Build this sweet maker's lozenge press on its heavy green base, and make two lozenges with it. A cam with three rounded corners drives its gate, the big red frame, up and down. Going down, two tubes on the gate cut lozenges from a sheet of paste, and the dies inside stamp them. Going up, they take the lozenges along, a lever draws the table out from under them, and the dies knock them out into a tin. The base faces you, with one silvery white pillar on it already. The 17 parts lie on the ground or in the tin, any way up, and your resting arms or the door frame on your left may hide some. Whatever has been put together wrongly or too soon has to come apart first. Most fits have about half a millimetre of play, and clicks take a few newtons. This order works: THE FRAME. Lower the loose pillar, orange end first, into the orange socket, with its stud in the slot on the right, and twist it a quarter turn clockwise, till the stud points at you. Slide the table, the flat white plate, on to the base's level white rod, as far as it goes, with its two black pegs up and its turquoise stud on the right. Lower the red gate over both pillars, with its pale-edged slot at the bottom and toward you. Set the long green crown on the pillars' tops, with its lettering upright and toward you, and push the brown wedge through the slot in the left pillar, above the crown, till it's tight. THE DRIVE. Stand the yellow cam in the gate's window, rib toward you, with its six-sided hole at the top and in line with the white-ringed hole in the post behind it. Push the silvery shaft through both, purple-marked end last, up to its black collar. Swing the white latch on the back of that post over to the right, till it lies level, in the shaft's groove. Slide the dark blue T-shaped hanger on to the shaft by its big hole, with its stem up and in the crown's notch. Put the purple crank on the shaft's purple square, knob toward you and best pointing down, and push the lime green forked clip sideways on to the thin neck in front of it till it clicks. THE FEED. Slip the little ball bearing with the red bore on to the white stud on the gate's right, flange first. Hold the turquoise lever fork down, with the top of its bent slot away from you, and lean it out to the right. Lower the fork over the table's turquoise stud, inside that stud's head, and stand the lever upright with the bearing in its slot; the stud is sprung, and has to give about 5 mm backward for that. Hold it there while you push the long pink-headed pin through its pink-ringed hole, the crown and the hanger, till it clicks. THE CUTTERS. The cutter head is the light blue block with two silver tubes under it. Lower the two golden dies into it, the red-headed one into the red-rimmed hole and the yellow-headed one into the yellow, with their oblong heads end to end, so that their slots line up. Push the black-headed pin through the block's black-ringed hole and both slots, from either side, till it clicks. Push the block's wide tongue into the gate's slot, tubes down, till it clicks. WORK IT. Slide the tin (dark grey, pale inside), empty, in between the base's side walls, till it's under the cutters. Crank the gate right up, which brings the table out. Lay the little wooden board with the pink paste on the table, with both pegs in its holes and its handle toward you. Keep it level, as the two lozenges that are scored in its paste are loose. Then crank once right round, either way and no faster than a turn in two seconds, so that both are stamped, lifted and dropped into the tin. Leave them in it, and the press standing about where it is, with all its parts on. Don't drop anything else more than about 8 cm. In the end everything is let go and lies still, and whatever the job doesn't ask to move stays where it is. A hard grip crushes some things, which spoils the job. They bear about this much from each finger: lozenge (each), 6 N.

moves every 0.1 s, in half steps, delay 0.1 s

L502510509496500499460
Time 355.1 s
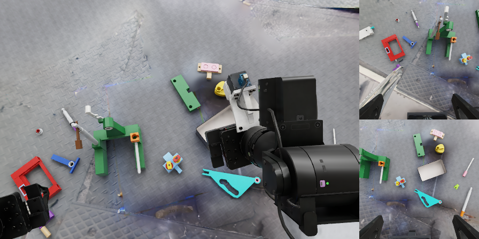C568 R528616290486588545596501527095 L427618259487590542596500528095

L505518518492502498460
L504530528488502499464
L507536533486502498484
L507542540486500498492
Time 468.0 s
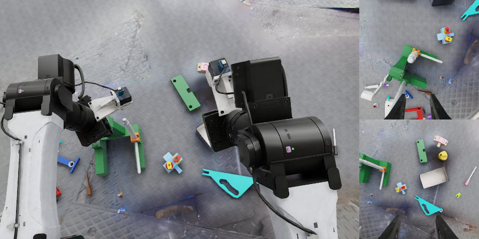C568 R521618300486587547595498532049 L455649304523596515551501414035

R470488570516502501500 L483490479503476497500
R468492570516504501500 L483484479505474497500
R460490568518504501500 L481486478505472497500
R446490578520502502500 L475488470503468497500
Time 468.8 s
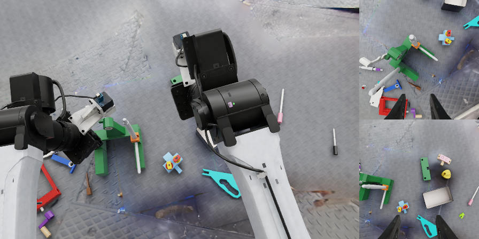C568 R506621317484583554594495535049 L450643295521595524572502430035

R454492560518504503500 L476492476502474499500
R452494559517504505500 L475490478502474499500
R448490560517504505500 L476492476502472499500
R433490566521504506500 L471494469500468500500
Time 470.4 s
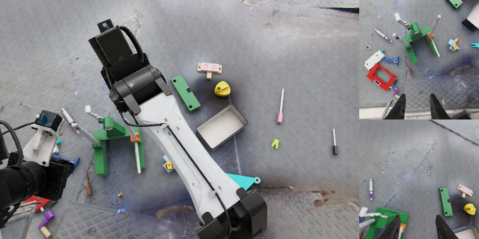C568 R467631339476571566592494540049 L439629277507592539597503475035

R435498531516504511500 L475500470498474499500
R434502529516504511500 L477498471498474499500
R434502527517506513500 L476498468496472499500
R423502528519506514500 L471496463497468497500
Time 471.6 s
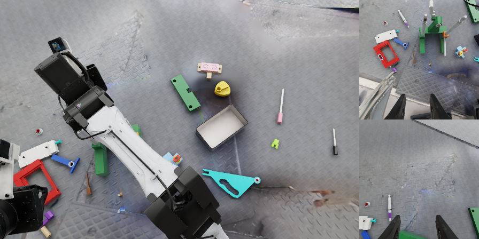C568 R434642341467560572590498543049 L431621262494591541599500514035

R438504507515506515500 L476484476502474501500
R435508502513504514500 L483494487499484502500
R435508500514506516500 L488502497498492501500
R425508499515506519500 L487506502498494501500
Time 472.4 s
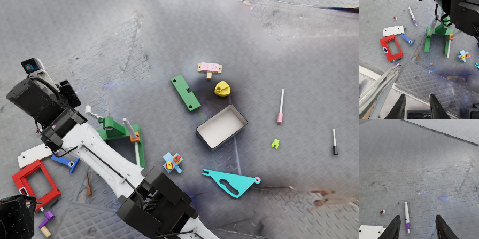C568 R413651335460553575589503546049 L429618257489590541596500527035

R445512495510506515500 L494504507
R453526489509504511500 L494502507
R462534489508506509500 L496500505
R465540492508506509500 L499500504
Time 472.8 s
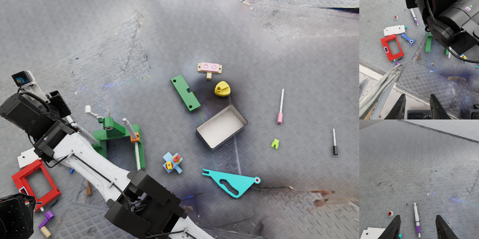C568 R405656331457550575588505547049 L428619258488591540596500527035

R470566487503506503500
R478584483501504498500
R487588482501506496500
R491592481502506492500
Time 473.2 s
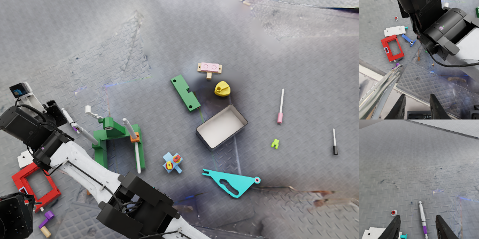C568 R400665328457550575588504548049 L427619258488591541596500527035

R493592479502506492500
R494594477502504492500
R500570485502504494500
R500570485504504495500
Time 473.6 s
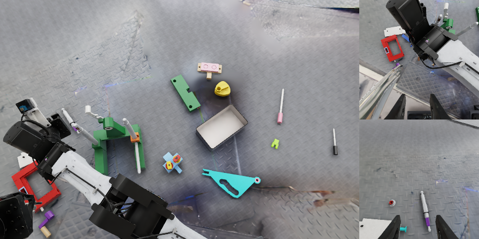C568 R398678323459553574587500549049 L427619258488591541596500527035

R501572484504504495500
R498584477504504493500
R500574479504504495500
R496576472504502495500
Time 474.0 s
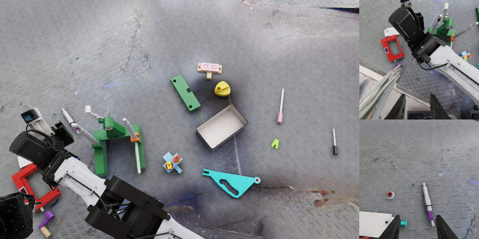C568 R398688319460555573587497550049 L427619258488591541596500528035

R490572468507502498500
R485572466508502500500
R489564472508504500500
R489556474508504502500
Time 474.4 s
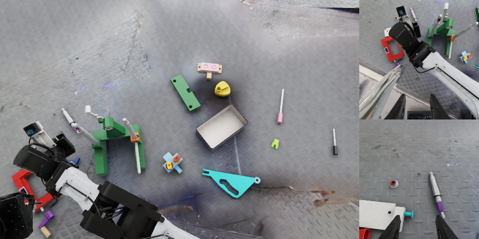C568 R396698313460556573585495552049 L427619258488591541596500528035

R490542478507506506500
R488534482508506509500
R490532483508506509500
R495526490507506506500
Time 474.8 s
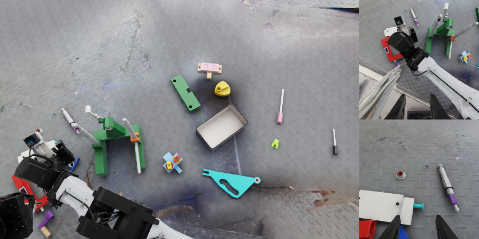C568 R393704308458554573585494553049 L427619258488591541596500528035

R498524493505506505500
R499520496505506505500
R499518496505508505500
R498520493505506505500
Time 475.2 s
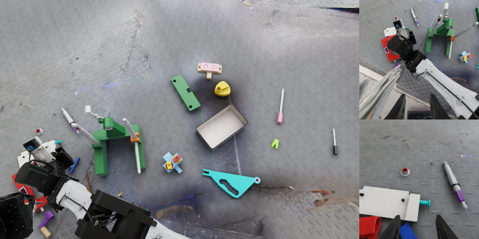C568 R391706306457553573585495553049 L427619258488591541596500528035

R496522491505506505500
R495520490505506505500
R497516495505506505500
R499510502505506505500
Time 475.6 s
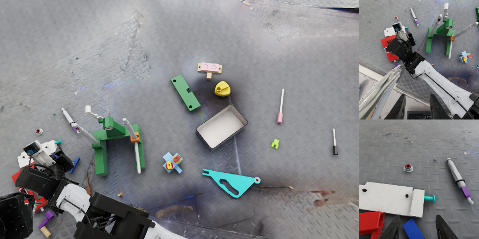C568 R390708303457553573584495554049 L427619258488591541596500528035

R500502506505508505500
R502500509505508505500
R502502509505508505500
R500502506505506505500
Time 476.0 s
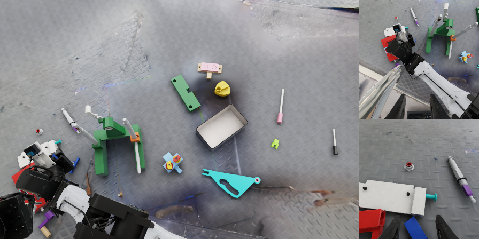C568 R390709303457552574585495553049 L427619258488591541596500528035

R500502506503506505500
hold
R498496501
R498496499
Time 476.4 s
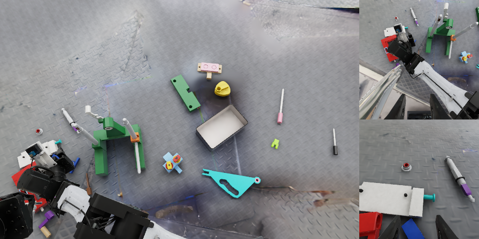C568 R391710304458550575586496551049 L427619258488591541596500528035

hold
hold
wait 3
R494504507
R488508513499498502500
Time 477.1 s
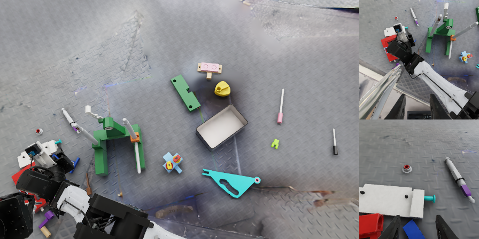C568 R390709304458550576586496550049 L428619258488591541596500528035

R490508512
R496516513
R498518514
R495516517
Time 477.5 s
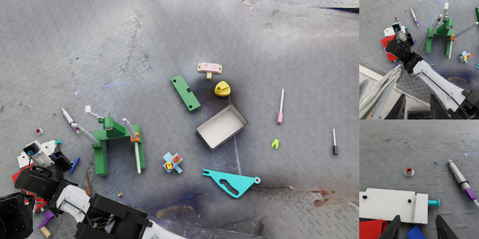C568 R388709305457548576586498550049 L428619258488591541596500528035

R496520515497498495500
R499522518498496493500
R501524519496496493500
R505522518496498493500
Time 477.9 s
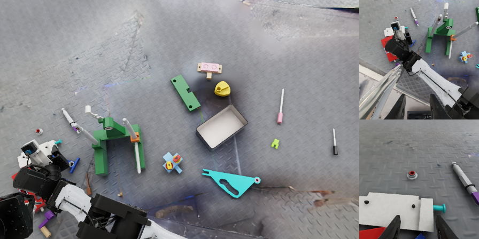C568 R385710306456547577586499550049 L428619258488591541596500528035

R506518514496498493500
R507514510498496493500
R509512507498496493500
R507512506498496493500
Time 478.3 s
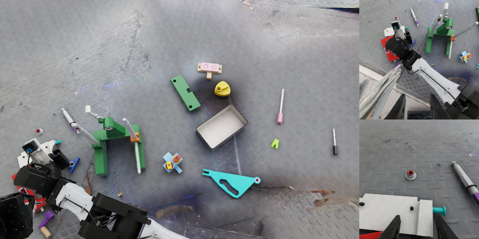C568 R385711307456547577587499550049 L428619258488591541596500528035

R507512506498496493500
R509512507498496493500
R507510506
R503508503
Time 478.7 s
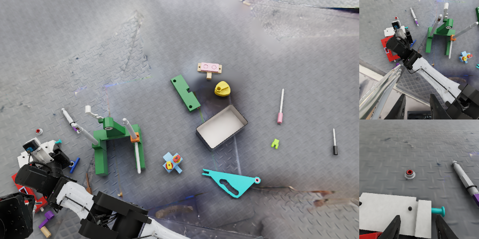C568 R386712308456548576586498551049 L428619258488591541596500528035

R502506499
R499504496
R499502496
R499502496
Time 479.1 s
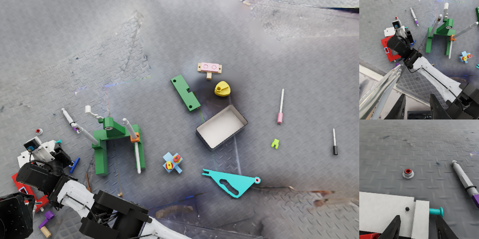C568 R386712308456549575586497552049 L428619258488591541596500528035

hold
R501502498500502500460
R500500500500502500460
R502500501500502500471
R502500501500500500482
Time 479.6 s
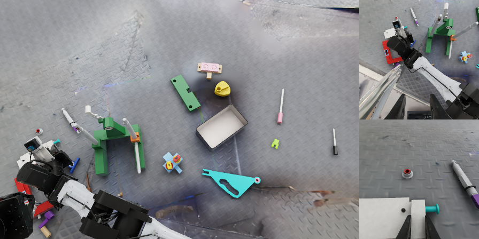C568 R386712309457549575586497551020 L428619258488591541596500528035

R502502501500502500482
R500502500500500500482
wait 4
R500486500
R502470501
R502458499
R502444499
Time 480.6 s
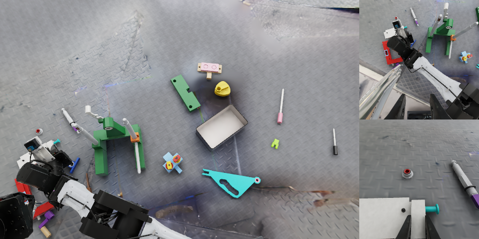C568 R387712309457549575586497551020 L428619258488591541596500528035

R503422503498504508490
R504402509496506515490
R504376514495508526490
R499348518495510538490
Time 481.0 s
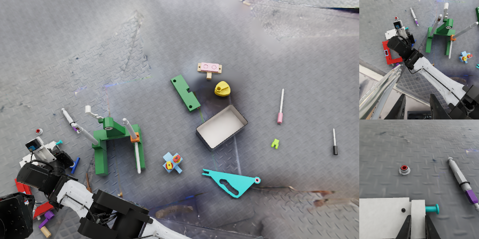C568 R389711307459553574586496551020 L428619258488591541596500528035

R490356520498510537490
R495334526497512547490
R504324524495514553490
R503352518496510545490
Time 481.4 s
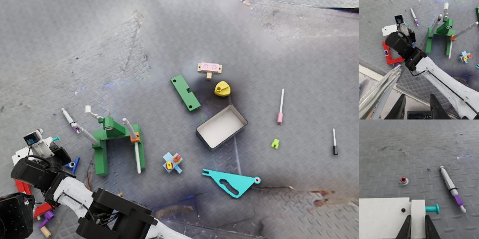C568 R391701309458552574589506546020 L428619258488591541596500528035

R506328523497512553490
R499354518499508546490
R513344514496510549490
R523322515496512557490
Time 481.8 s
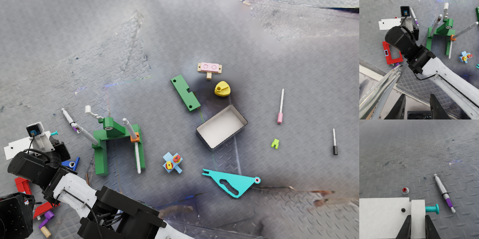C568 R394689310456549575590519540020 L428619258488591541596500528035

R518344511498510551490
R523322515498512558490
R509352513501508548490
R529354506496510549490
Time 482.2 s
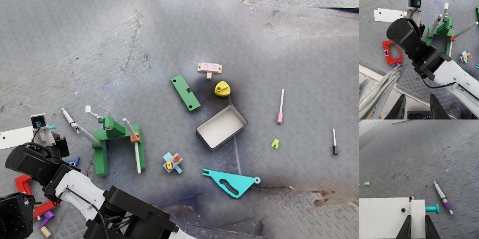C568 R399675311453545576588534534020 L428619258488591541596500528035

R542342506495512553490
R536362504498510545490
R550350508500514550490
R563350505502518552490
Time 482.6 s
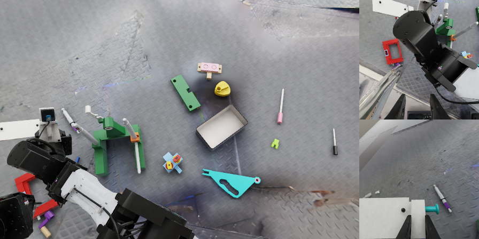C568 R405664312452543577584547526020 L428619258488591541596500528035

R580366496500524552490
R582362498504528553490
R569372499507526550490
R573382498509528550490
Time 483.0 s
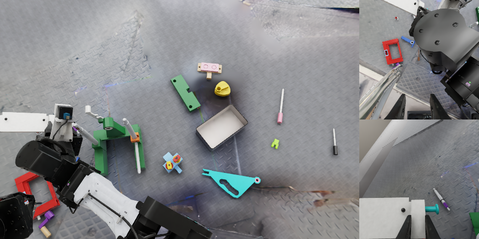C568 R416654310454539580578560517020 L428619258488591541596500528035

R582390496509530550490
R580398496508528546490
R577410485508528544490
R577424470509528542490
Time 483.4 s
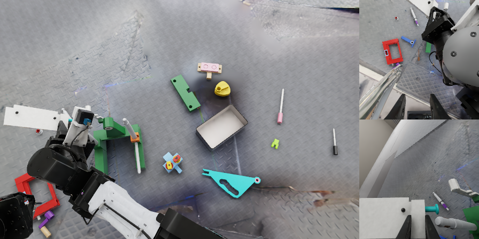C568 R426649308458533585571570507020 L428619258488591541596500528035

R570442466508524538490
R558462458508520529490
R554488451507518519490
R546496447506514516490
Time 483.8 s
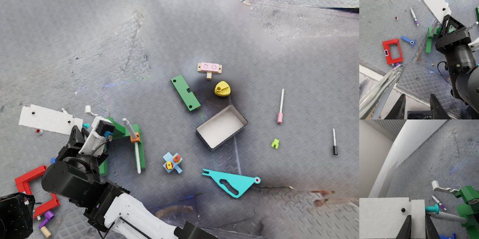C568 R437649303465530589565576501020 L428619258488591541596500528035

R541502451505510510490
R538502461507508504490
R535508466506508500490
R535518466506504493490
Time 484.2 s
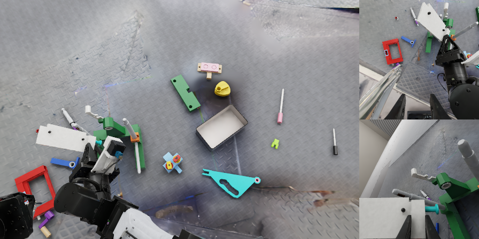C568 R442659295469534589570571498020 L428619258488591541596500528035

R535524466505502489490
R536530469506502485490
R536534469506500479490
R534540468507498475490
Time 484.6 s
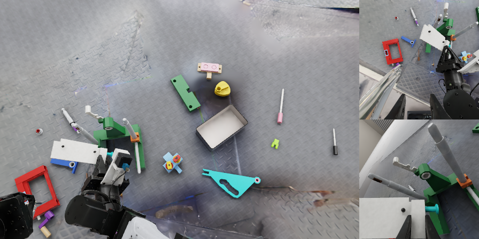C568 R448668289472538588577563498020 L428619258488591541596500528035

R534542470505498474490
R538546469506496473490
R542546468506496471490
R539536472507496475490
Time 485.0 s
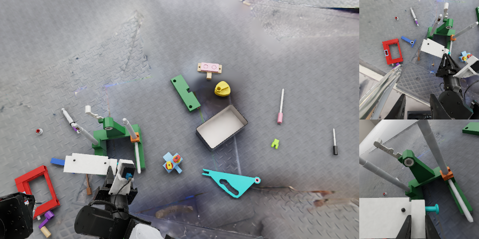C568 R453679283475544586587550500020 L428619258488591541596500528035

R542536470506494473490
R544534471508494471490
R541526474507496475490
R544530471508494471490
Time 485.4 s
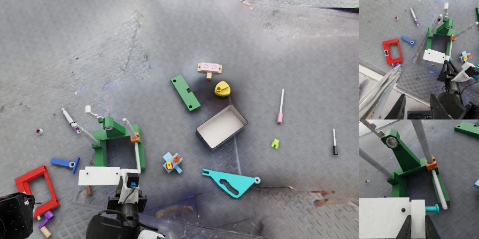C568 R460688278478548585594534504020 L428619258488591541596500528035

R548532470509492467490
R542524477510494474490
R539522474510490472490
R528512475513490475490
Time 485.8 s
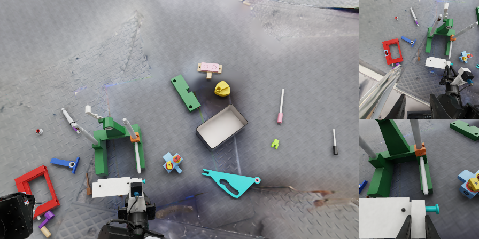C568 R467696272482552584598517510020 L428619258488591541596500528035

R524508476513490477490
R515502498513494485490
R509494521512500495490
R501490532510502501490
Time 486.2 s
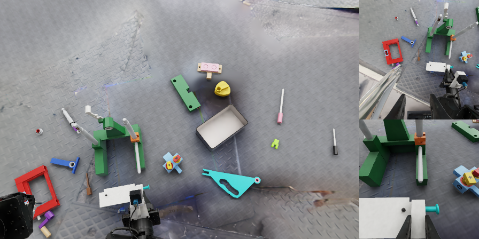C568 R470700268482553583598505517020 L428619258488591541596500528035

R501486527510502503490
R498486522507502504490
R495486519507500504490
R496490522505502504490
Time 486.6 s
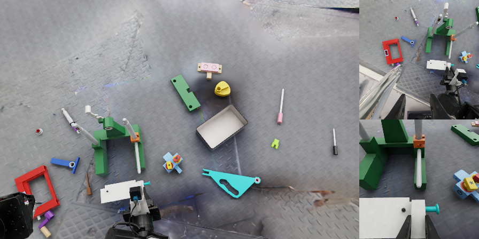C568 R470701271483551584598503517020 L428619258488591541596500528035

R495492524505502505490
R491490523505500505490
R486488519504500507490
R486484513504498507490
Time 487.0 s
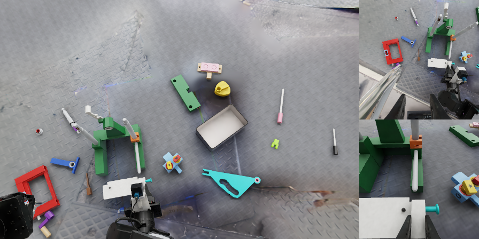C568 R471702274485551585599502516020 L428619258488591541596500528035

R485484508504500509490
R488484507502500507490
R490484507502500507490
R492486506502500507490
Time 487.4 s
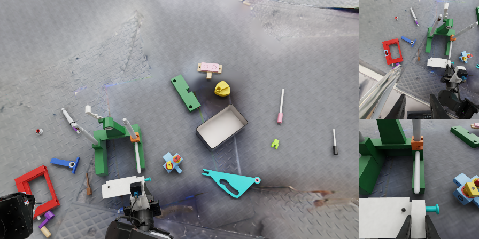C568 R470702275484550585599502517020 L428619258488591541596500528035

R495486505503500505490
R495486505
R495488503
R498490501
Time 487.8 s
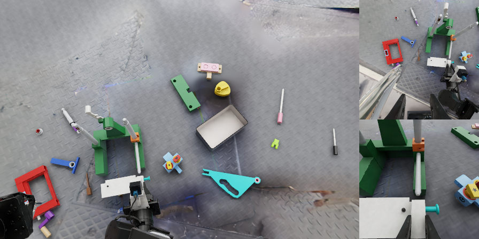C568 R470702275483550585598503517020 L428619258488591541596500528035

R498492501
R499494502
hold
hold
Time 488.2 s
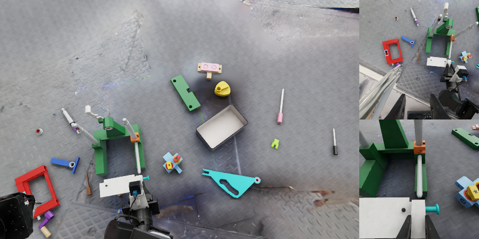C568 R469701276483549585598505517020 L428619258488591541596500528035

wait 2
R504502501
R503502505498502499490
R502502507
R502502509496502499490
R498502506
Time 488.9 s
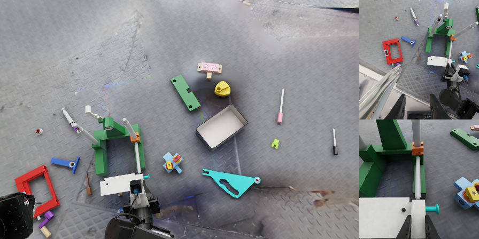C568 R470700277484549586599505516020 L428619258488591541596500528035

R496502505
R495502503
R493502504
R492502506
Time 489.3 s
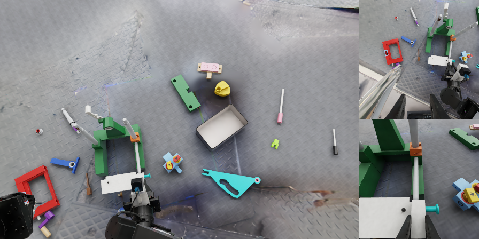C568 R470700277484550585599505515020 L428619258488591541596500528035

R492500506
R491500510
R490498512
R490498514
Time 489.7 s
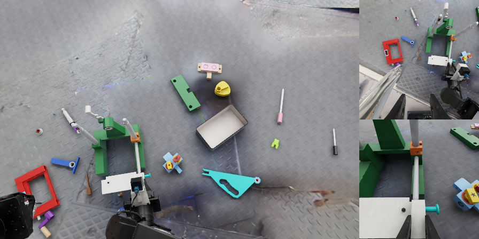C568 R470701278484551585599504516020 L428619258488591541596500528035

R491496516
R491496518
R490494522
R490494520503504505490
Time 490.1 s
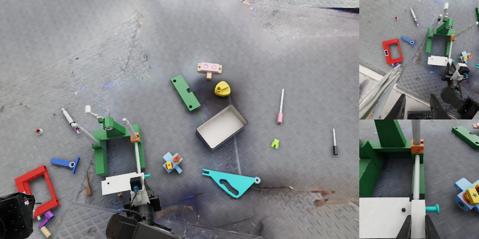C568 R470701278483552584598503518020 L428619258488591541596500528035

R490492520503504505490
R490492520502506507490
R490492520502506507490
R490492520504506507490
R490492520504506507490
R490492520504506507490
R490492520504506507490
R490492520504506507490
R490492520504506507490
R490490520504506507490
R490492520504506507490
R490492520504506507490
R492492514504506507490
R492492506502506507490
R494492500502506507490
R495492495502506507490
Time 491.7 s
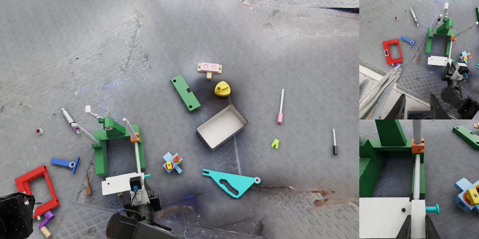C568 R470701278483552584598503518020 L428619258488591541596500528035

R495492495503506505490
R498494491503506503490
R500494485
R500496485
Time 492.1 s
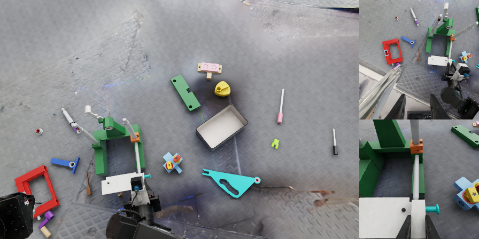C568 R470701277483552584598504517020 L428619258488591541596500528035

R501496490
R503496497
R504496501
R501496502
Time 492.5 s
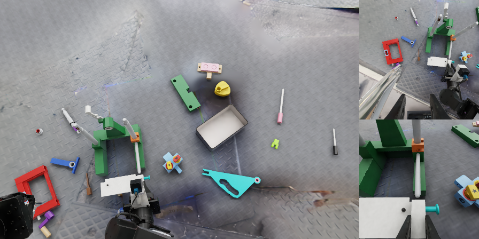C568 R470701276483552584598505517020 L428619258488591541596500528035

R500496506
R502496509
R500496506
R498496506
R496496505
R496496505
R496496505
R496496505
R499496504
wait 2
